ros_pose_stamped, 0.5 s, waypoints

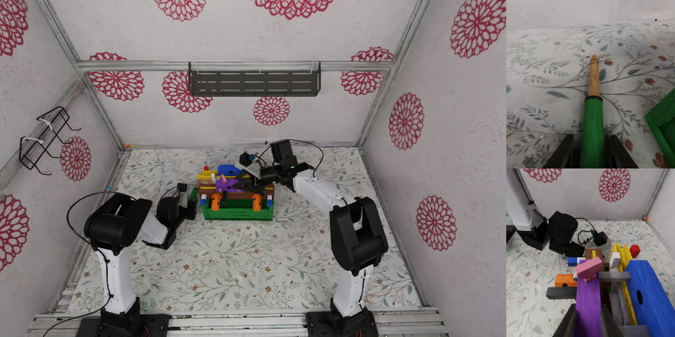R 378 2 214, 5 93 -36, 100 -4 3, 22. L 447 200 14, 88 -21 -42, -23 -97 1, 37. Camera -117 -51 881, 64 0 -77, -1 -100 -1
right_pose: {position: {x: 0.3776, y: 0.0015, z: 0.2144}, orientation: {x: -0.591, y: -0.577, z: -0.415, w: 0.382}}
right_gripper: {position: 0.0219}
left_pose: {position: {x: 0.4470, y: 0.1998, z: 0.0141}, orientation: {x: 0.838, y: -0.094, z: 0.533, w: 0.065}}
left_gripper: {position: 0.0369}

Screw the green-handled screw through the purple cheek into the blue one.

right_pose: {position: {x: 0.3777, y: 0.0017, z: 0.2146}, orientation: {x: -0.590, y: -0.577, z: -0.416, w: 0.381}}
right_gripper: {position: 0.0000}
left_pose: {position: {x: 0.4491, y: 0.2086, z: 0.0423}, orientation: {x: 0.839, y: -0.082, z: 0.535, w: 0.048}}
left_gripper: {position: 0.0000}
